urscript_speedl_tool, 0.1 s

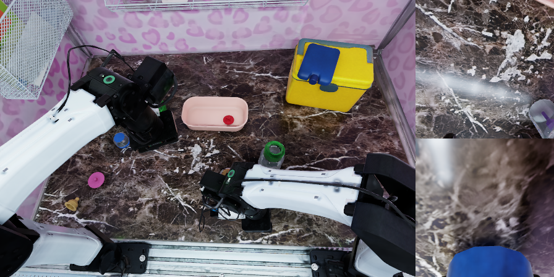R 88 671 116, 28 96 -3, 4 2 100, 53. L -151 525 267, 8 99 13, 96 -11 25, 44. Camera 699, -7 88 46, 100 8 0

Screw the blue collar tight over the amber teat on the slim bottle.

speedl(in_tool([0.005, 0.000, 0.020, 0.00, 0.00, 0.00]), a=5) # right
rq_move(222) # right
speedl(in_tool([0.000, 0.000, 0.000, 0.00, 0.00, 0.00]), a=5) # left
rq_move(130) # left
